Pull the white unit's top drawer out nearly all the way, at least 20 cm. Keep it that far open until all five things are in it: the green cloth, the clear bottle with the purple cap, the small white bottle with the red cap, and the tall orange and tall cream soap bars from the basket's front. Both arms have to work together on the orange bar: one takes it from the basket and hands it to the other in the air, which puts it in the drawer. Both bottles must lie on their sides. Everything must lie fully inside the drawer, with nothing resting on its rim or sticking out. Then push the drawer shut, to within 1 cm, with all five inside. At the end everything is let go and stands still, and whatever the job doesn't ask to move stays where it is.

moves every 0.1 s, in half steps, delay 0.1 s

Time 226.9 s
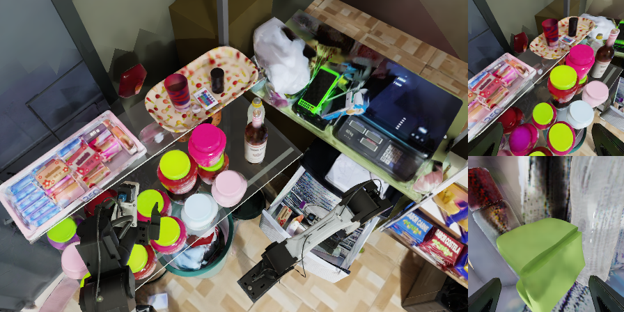C563 R599850336510599512559484579091 L448696318505549587598512487092

hold
hold
hold
hold
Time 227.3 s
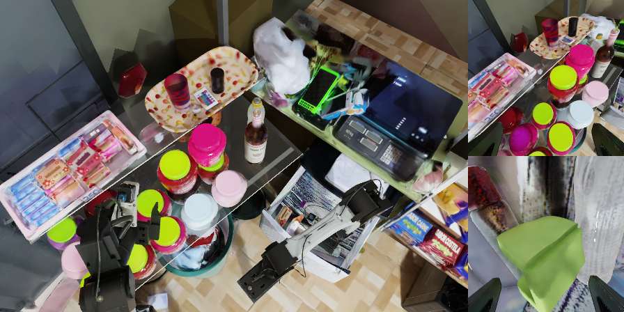C563 R599851336510599512559484579091 L448696318505549587598512487092

R502484501
R503470504
R506440506
R509408509500504500500
R515376506500512500477
R514362499497520501477
R507360488494528503466
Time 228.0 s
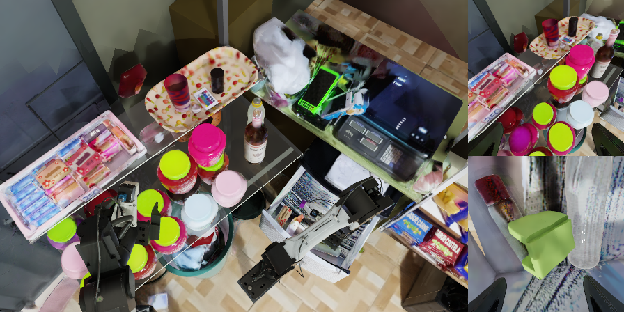C563 R600835337507599510562488577069 L448695318505549587598512487092

R502362479494532503477
R487374459492538503469
R476386442492540503479
R462418426492540503478
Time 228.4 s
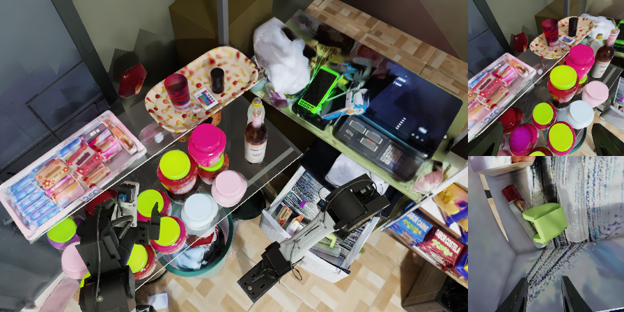C563 R597815333503600505574495567027 L448695318505549587598512487092

R456446420492536503487
R452466423494530503494
R448480423494526503494
R446486422495524502494
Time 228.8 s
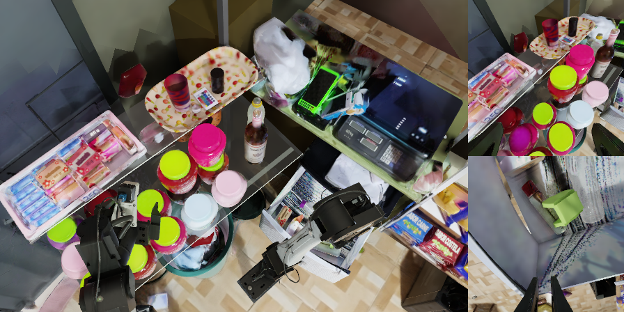C563 R591809322501600502584498554011 L448695318505549587598512487092

R448490427495522502500
R450494428496522500500
R451498429496520498500
R455498435496518498500
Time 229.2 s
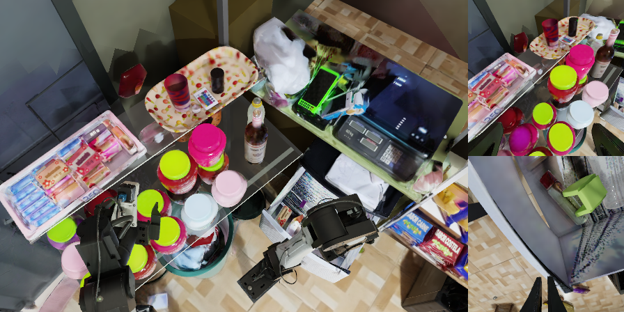C563 R582809310499600501590501543008 L448695318505549587598512487092

R461516445496512500492
R470532455496510498492
R472528467495504502500
R463534476494500508500
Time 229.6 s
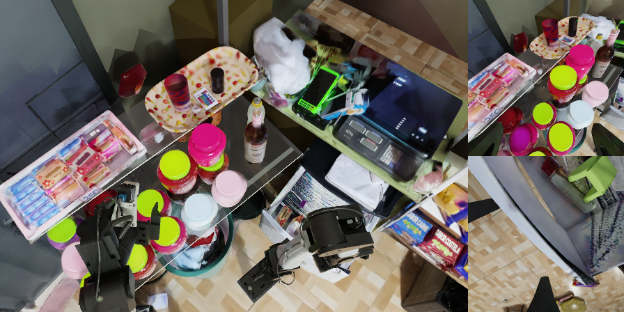C563 R579813304501600500593499536000 L448695318505549587598512487092

R476538485495498504500
R478530486495500504500
R473528486496500507500
R479526489495500504500
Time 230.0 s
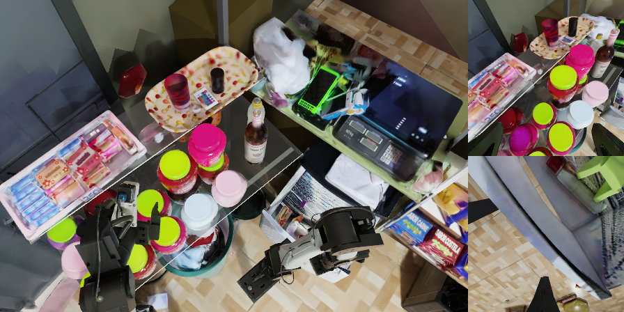C563 R579818303501600500593499536000 L448695318505549587598512487092

R481528490497500505500
R481516490497500505500
R484512492
R490512493
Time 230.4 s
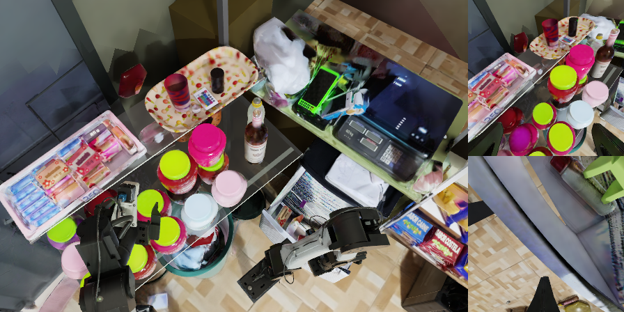C563 R578822303500600500593500536000 L448695318505549587598512487092

R489516492
R489516492
R492516494
R494510494
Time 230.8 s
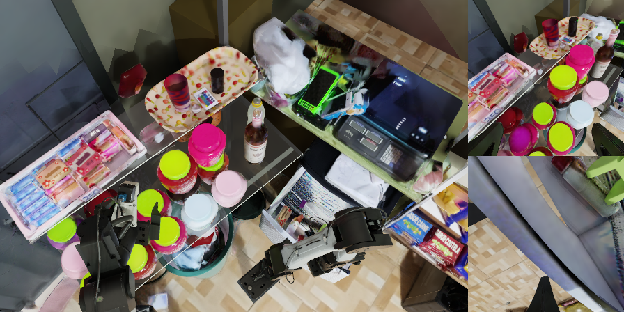C563 R577825303500600500593500536000 L448695318505549587598512487092

R496504495
R500500496
R500500496
R500500496
